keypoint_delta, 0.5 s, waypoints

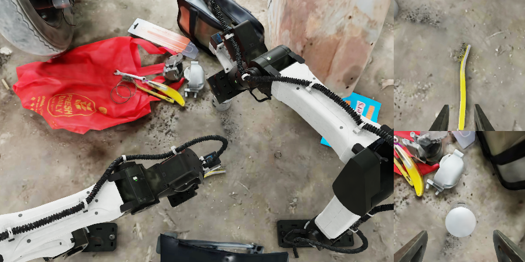R 106 705 351, -22 92 32, 84 1 54, 80. L 16 743 108, 44 87 22, 44 0 -90, 30. Camera 834, 4 96 29, 100 -4 0

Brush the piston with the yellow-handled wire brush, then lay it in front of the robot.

R509489489519514493528501494 L492481501495504495489505502
